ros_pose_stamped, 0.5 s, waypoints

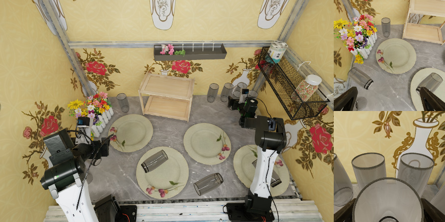R 630 -396 102, 99 1 -16, 1 -100 0, 90. L 205 336 321, 79 -3 -61, -4 -100 1, 91. Camera -125 61 887, 64 0 -77, -2 -100 -1
right_pose: {position: {x: 0.6298, y: -0.3963, z: 0.1015}, orientation: {x: -0.761, y: -0.004, z: -0.648, w: 0.004}}
right_gripper: {position: 0.0901}
left_pose: {position: {x: 0.2049, y: 0.3357, z: 0.3215}, orientation: {x: 0.897, y: -0.015, z: 0.442, w: 0.012}}
left_gripper: {position: 0.0906}

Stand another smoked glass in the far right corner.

right_pose: {position: {x: 0.5513, y: -0.3871, z: 0.1062}, orientation: {x: -0.788, y: 0.010, z: -0.616, w: 0.010}}
right_gripper: {position: 0.0904}
left_pose: {position: {x: 0.2049, y: 0.3356, z: 0.3213}, orientation: {x: 0.897, y: -0.015, z: 0.441, w: 0.013}}
